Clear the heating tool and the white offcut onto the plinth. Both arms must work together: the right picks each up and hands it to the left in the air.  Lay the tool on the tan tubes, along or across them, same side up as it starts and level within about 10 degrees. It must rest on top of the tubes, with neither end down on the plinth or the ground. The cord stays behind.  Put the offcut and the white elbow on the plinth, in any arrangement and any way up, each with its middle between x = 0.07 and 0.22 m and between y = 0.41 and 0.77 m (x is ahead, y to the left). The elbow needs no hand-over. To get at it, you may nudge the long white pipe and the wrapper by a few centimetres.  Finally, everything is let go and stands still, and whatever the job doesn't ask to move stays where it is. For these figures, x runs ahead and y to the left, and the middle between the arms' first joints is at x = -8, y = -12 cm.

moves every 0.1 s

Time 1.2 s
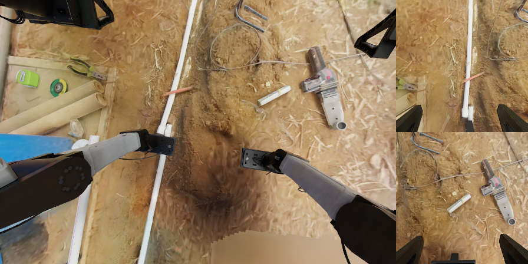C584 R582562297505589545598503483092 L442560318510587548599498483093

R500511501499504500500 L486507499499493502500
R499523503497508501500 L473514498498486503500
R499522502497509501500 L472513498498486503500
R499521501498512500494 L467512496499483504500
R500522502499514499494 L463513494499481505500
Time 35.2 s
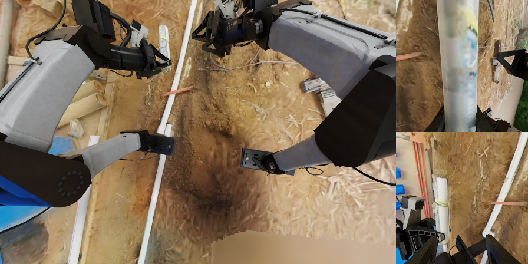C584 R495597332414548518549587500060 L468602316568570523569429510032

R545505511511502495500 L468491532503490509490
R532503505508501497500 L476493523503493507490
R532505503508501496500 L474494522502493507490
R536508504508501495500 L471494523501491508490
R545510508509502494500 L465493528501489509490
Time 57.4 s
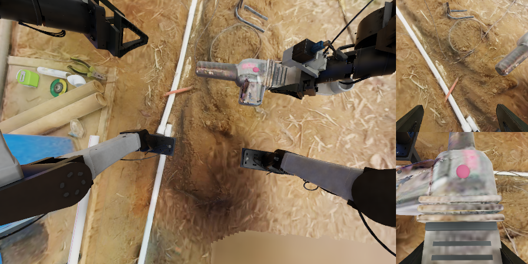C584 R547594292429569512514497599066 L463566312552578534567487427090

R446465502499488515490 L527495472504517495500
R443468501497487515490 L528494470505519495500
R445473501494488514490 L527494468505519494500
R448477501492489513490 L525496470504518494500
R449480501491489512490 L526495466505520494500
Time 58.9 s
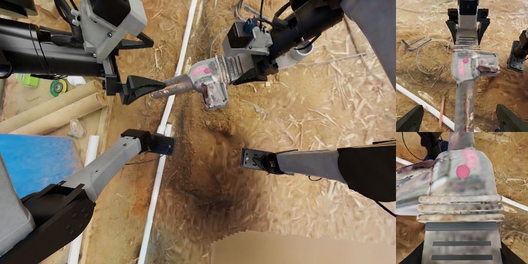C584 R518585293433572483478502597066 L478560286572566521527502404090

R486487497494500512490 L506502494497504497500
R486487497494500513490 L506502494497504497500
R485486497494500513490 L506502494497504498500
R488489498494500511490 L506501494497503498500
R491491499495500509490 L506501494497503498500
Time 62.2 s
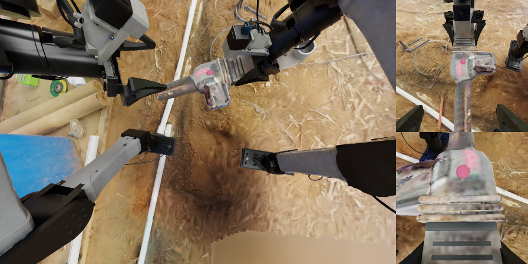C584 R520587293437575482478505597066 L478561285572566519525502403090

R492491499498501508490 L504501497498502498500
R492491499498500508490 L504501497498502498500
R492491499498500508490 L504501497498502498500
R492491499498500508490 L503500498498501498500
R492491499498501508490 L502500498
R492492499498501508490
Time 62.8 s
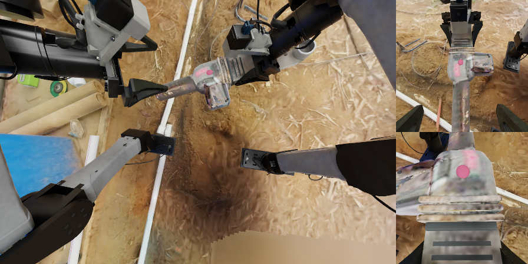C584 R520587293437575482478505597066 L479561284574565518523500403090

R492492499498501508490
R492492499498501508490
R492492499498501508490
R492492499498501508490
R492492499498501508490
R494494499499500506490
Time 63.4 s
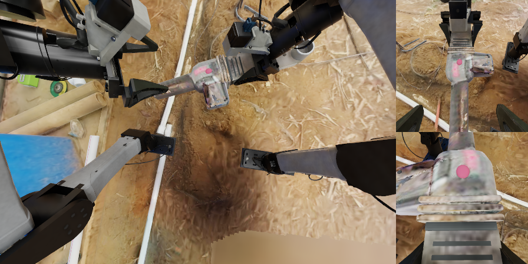C584 R518586293434573482478505597066 L479561284574565517523499403090

R495496499499500504490
R497497499499500503490
R498498499
R497498500
R497498499
R498498499
R498498499
R498498500
R497498499
R498498499 L503514502500501499500
R498498499 L507528504501502498500
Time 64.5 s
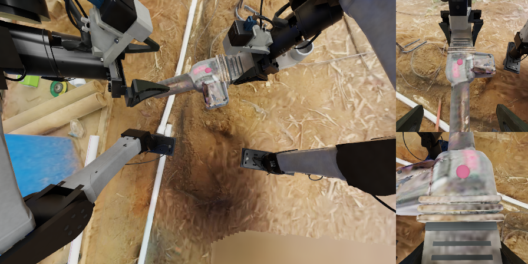C584 R518585293433572482478505598066 L480563285575564518522501403090

R498498499 L507530502
R498499499 L507532501499501498500
R498499499500500501490 L507532502499501497500
R498499499 L506530500
L506525500
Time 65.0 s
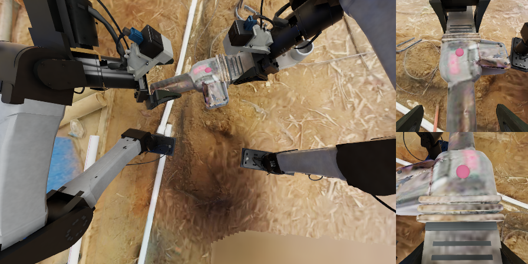C584 R518585293433572482478505598066 L483578286577562516520500402090

L506520500499500499500
R499499499 L505516500
L503514500
L501509501
R499500499 L501508502
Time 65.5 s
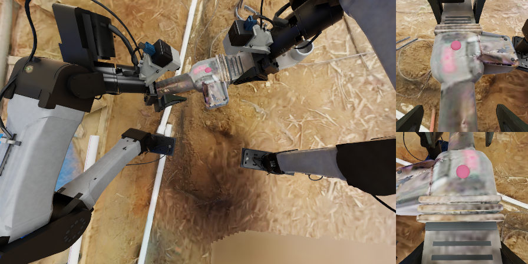C584 R518585293433572482478505598066 L485584286578561514519499402090

L501507503
L501509502
L500509502
R500500499 L499507502
R499500499500500500490 L498505502
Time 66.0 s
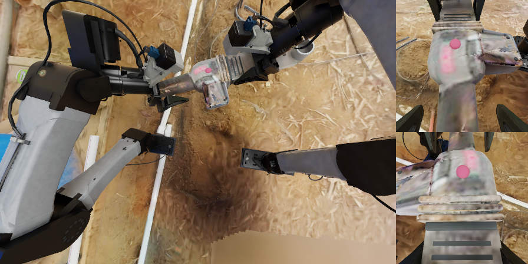C584 R518585293433572482478505598066 L486586286578560514519499402090

L498503502500499501460
L498503503501499501460
R499499498 L498502502501499501460
L499502500500499501460
L499502501500499501460
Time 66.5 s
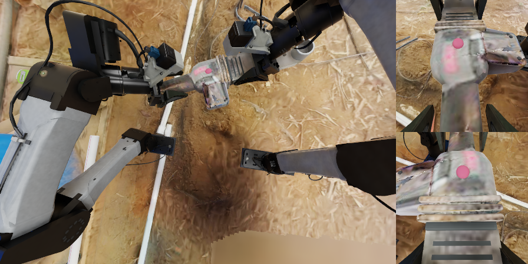C584 R519585293434572481478505597066 L486586287578561515519499402064

L499502501500499501460
L498500501
L499497501501499500490
L499497501
L499497501
L499497501
L499498501
L499497501
L499498501
L499498501
L499498501
L499498501
L499498501
L499498501
L499498500
L500498500
R506506500500500495490 L506485494502504494490
R513512502501500489490 L511472489503508488490
R513512502501500489528 L511473490503508488490
R512512502500500490528 L511474491503508488490
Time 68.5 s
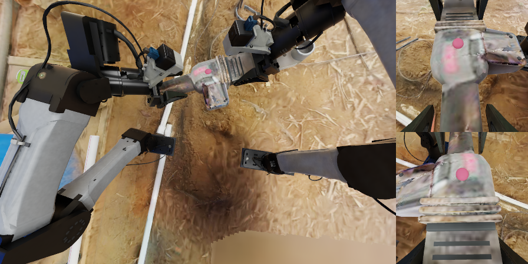C584 R518583292431571482479504598080 L486587286577562515520499402064

R513514503501499489523 L511474491503508488490
R517524506502498485500 L513469492505509486490
R519529507502497483500 L516464490505510484490
R520530507502496482500 L518462489505511482490
R524517503507497482500 L518462489505511482490
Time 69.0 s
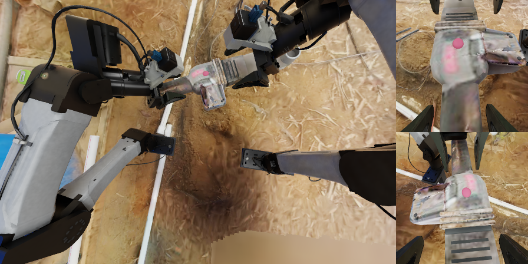C584 R516580292427567483481505598092 L484589287574565517523499403064

R528503500512499482500 L518462490505511482490
R531491499517500483500 L518461490505511482490
R530498502514500482500 L518461490505511482490
R532501504513502482500 L512458501505505482490
R536503504512505481500 L506455513506498483490
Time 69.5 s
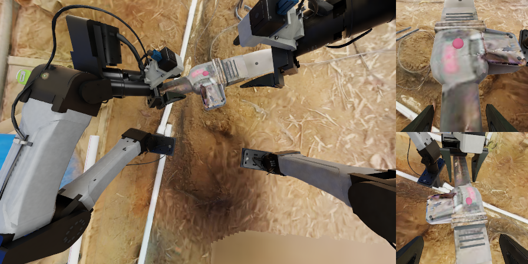C584 R519567287425566497485488598092 L484589287574565518525498403064

R536504505511506481500 L505454516506496483490
R541510511509508481500 L500447523507492484490
R546521520505511480500 L496441526508489484490
R543530523501510480500 L500439523510493485490
R544531522500510480500 L498430525513492485490
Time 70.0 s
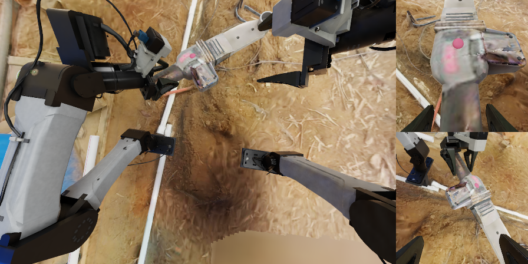C584 R527561288425565513498478598092 L477589297566568532548495412064

R547530521500511480500 L496424526514491485490
R542530518499509480500 L502427519515496485490
R535531515499506480500 L505432514515500486490
R539531515498508480500 L502433514515498487490
R548530517499511480500 L494428519515493488490
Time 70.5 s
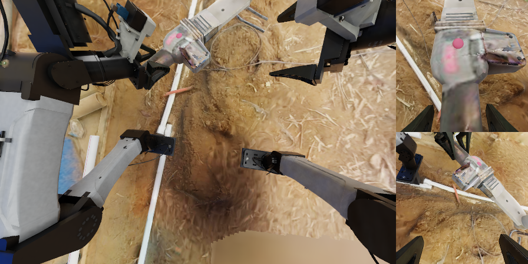C584 R534560291427564522509477597092 L471582304560567543563494422064

R543531515498509480500 L498429517516495489490
R537532513497507480500 L501432514517498490490
R541532513497508480500 L498433515517496490490
R550531515497512480500 L490430520517492491490
R547532513496511480500 L490430519518492492490
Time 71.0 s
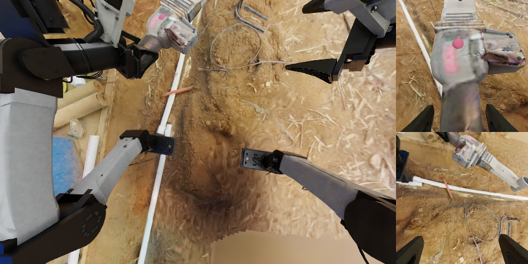C584 R542559293430564533520474594092 L464576310551567553576494435064

R548533512495511480500 L485430522519489493490
R552533511495513480500 L482433524518488494490
R549533510494512481500 L487436522518491494490
R549534507493512481500 L482438526519490495490
R551534506492513481500 L479440529520488496490
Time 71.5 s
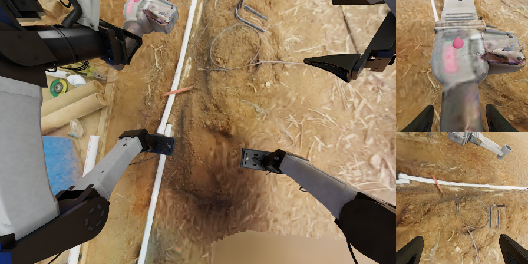C584 R550557295437563545533470589092 L453574317538569562589493454064

R549535506491512482500 L481440528521490497490
R540536505490508482500 L477441529521488498490
R533537505489505482500 L474442530521487499490
R530537505489504483500 L475443530521488499490
R530537505489504483500 L471445529521487500490
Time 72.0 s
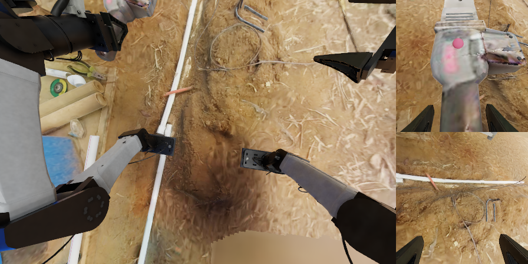C584 R554557295439563549538469587092 L442575326522569569597494475064

R530537505489504483500 L467448529520486501490
R529537504489503483500 L469448528520487501490
R529537505489503483500 L465451526520485502490
R528536504489503483500 L462452525519484502490
R527536504489503483500 L464452523519485503490
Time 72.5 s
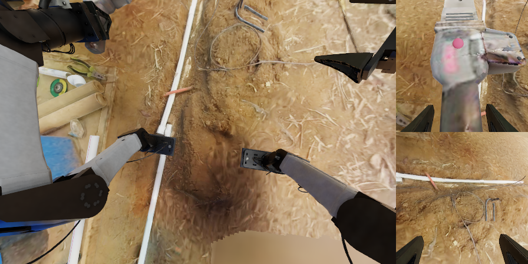C584 R555557295440563549538468587092 L428576333506567574600495497064

R527535504489504483500 L461456521518484503490
R527535504489504483500 L458458519517482504490
R527535504489504483500 L461456518517484505490
R527535504489504483500 L457458514517482505490
R527535504489504483500 L454459513516481506490
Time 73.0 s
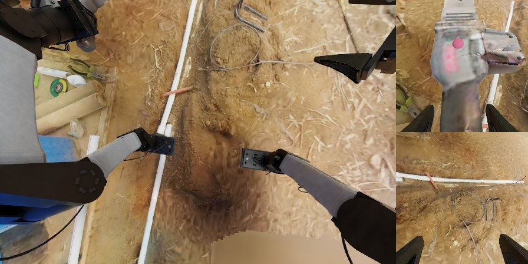C584 R555557295440563549538468587092 L414580337489568573598495519064

R527534504489504483500 L457457512517482506490
R527534504489504483500 L454457509516481507490
R525531504490503484500 L451457507516479508490
R524529503491503484500 L453456507516481508490
R524528502491503485500 L450457504516480509490
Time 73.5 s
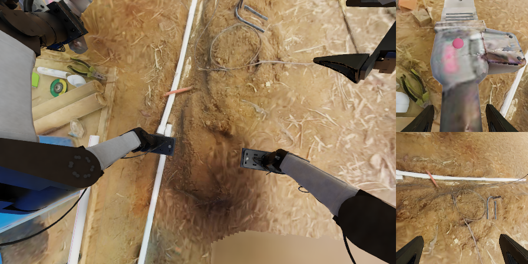C584 R556559296441565548537469588092 L399584337473568568591496541064

R523527502491503485500 L447458501516478509490
R523527502491504485500 L451456502516480510490
R523527502491504485500 L449457499515478511490
R523527502491504485500 L447458496515477511490
R523527502491504485500 L450457495514478512490
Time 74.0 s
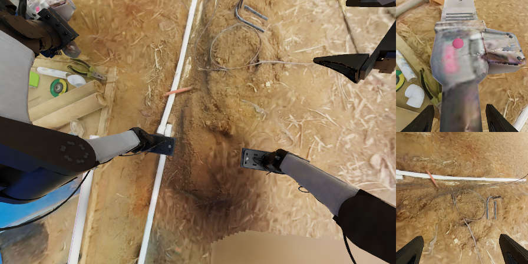C584 R556559296441565548537469588092 L385588335459568560580496560064

R523527502491504485500 L448458491514477512490
R523527502491504485500 L445458488513475513490
R522525501492503485500 L449456490514477513490
R519521500493503487500 L447457486513475514490
R516515498495503488500 L446457483513473515490
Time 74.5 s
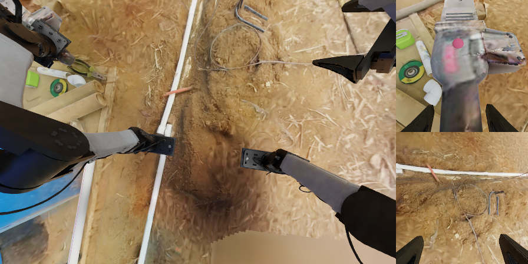C584 R558563297444569545536471589092 L373592331447569550566497575064

R514513498496503489500 L451455485512476515490
R514512498496503490500 L450457479511474516490
R513512498496503490500 L448458475511472516490
R513511497496503490500 L453455479511474517490
R513511497496503490500 L453456474510471517490
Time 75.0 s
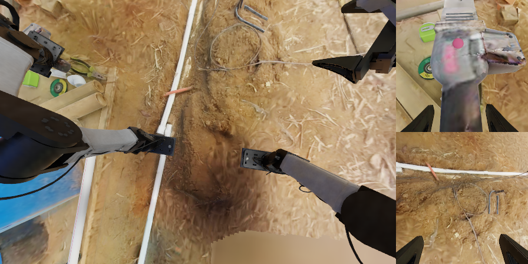C584 R558563297444570545536471589092 L361598323436569534546498589064

R513511497496503491500 L452458469509469518490
R513510497496503491500 L457455475509473518490
R513510497496503491500 L457456468508470519490
R513510497496503491500 L456457463507467520490
R513510497496503491500 L456460457506464521490
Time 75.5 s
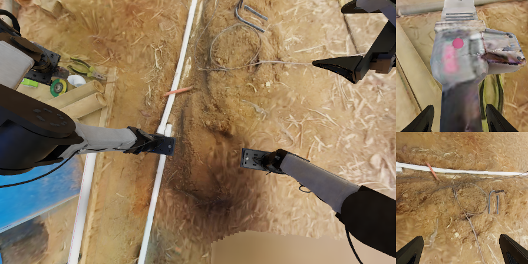C584 R558563297445570545536471589092 L352602315430569518525500597064

R513510497496503491500 L456462450505461522490
R511509498496503491500 L460462446504459523490
R509508498496502493500 L464461444503458524490
R507506498497502494500 L469459442501458525490
R505504499498501496500 L474459441499458526490
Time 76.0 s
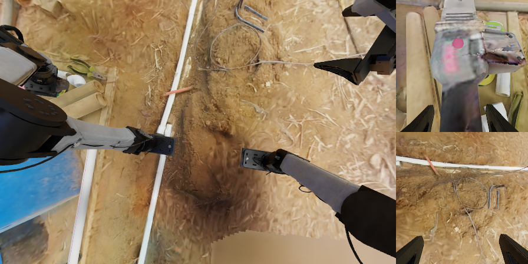C584 R560565297449573545536471589092 L345608301426567493492501600064

R504504499498501496500 L479460438497457527490
R504503499498501497500 L483460437495457528490
R504503499498501497500 L486470453495467522490
R504503499498501497500 L487478470496478517490
R504503499498501497500 L486478483496486515490
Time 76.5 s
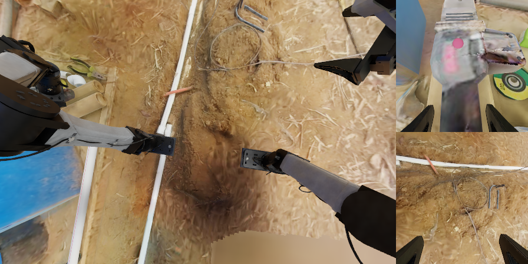C584 R560565297449573545536471589092 L344615290431567474467503594064

R504503499498501497500 L488481490495491513490
R503503499499501497500 L488480491494492512490
R503501500 L488484491494492511490
L489488492494493509490
L489489493495494509490
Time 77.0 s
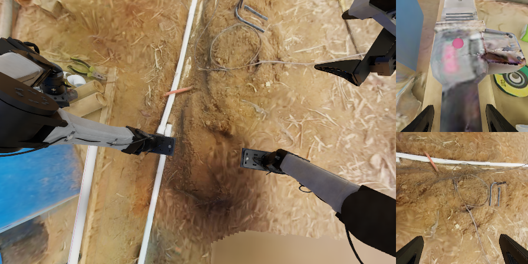C584 R561566296451575544536471589092 L345617291431568473468504595064

L490491494495494508490
L491494495495495507490
L492496496494495506490
L493498497495496506490
L493500498495496505490
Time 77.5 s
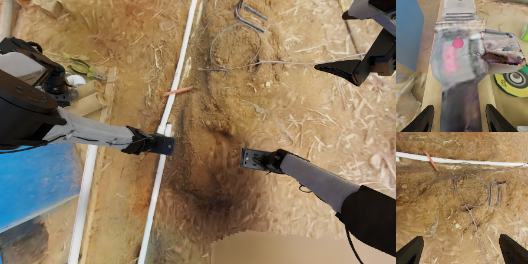C584 R561566296451575544536471589092 L344618291430566472468506594064

L494502498495496504490
L494501496495496504490
L494501496495497503490
L494500495495497503490
L494500495495497503490
L495500495495497503490
L495500495495497503490
L494500495495497502490
L494500495495497502490
L494500495495497503490
L494500495495497503490
L494500495495497503490
L495500495495497503490
L494500495495497503490
L495501495495497502490
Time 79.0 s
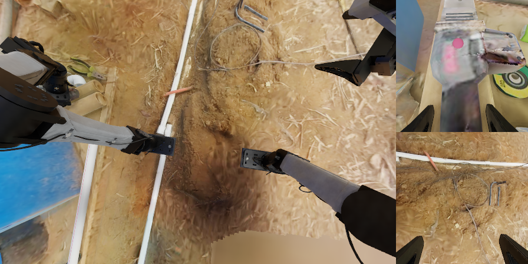C584 R561566296451575544536471589092 L344618292430565472467506594064

L495500495495497502529
L494500495495497503529
L494500495495497503523
L494499495495497503500
L494499495495497503500
L494499496495497503500
L502485499496497503500
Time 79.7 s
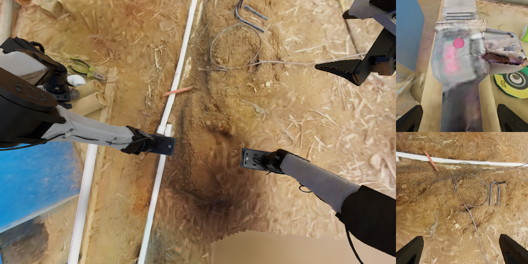C584 R561566296451575544536471589092 L345619291431566471466507594092

L510471502496497502500
L516457506499499500500
L517444514505501501500
L519442516511503498500
L523449517514505493500
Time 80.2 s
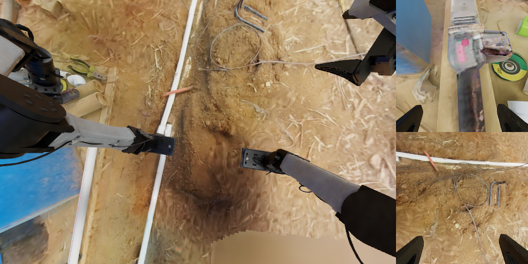C584 R561566296451575544536471589092 L354605293437573472469510595092

L525458517514507488500
L526462519514508486500
L516474516510506491500
L506485512507503496500
L501493507503501499500
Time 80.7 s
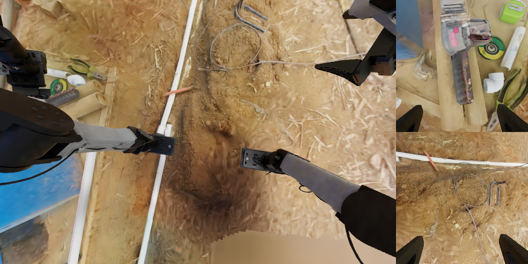C584 R561566296451575544536471589092 L362595298448584487477500597092

L499495503
L497494501
L496494500498500503500
L496493500498500503500
L496493500498500503500
L496493500498500503500
L496493500498500503500
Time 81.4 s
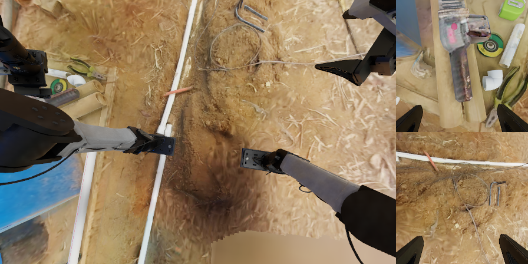C584 R561566296451575544536471589092 L363595298449585489477499597092

L496493500498500503500
L496494499498500503500
L497497498498500502500
L498499498
L498499499
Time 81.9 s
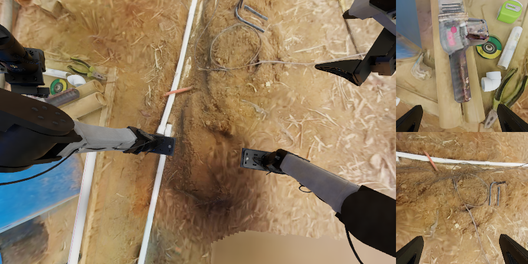C584 R561566296451575544536471589092 L362593298448584489477499597092

L498499499
L498499499
L498499499
L498499499
L498499499
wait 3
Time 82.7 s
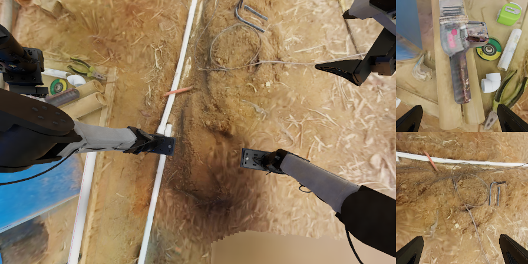C584 R561566296451575544536471589092 L362593298447584488477499597092

L500502499
hold
L500502500
L500502500
hold
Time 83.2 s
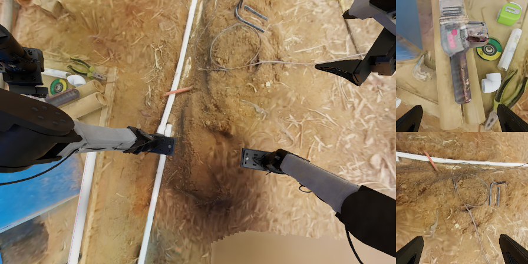C584 R561566296451575544536471589092 L362593298447584488477499597092

L500502500
L500502500
hold
hold
hold
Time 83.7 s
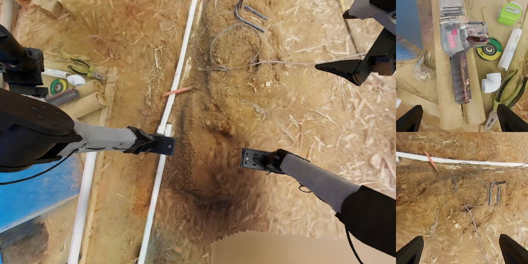C584 R561566296451575544536471589092 L362593298447584488477499597092

done
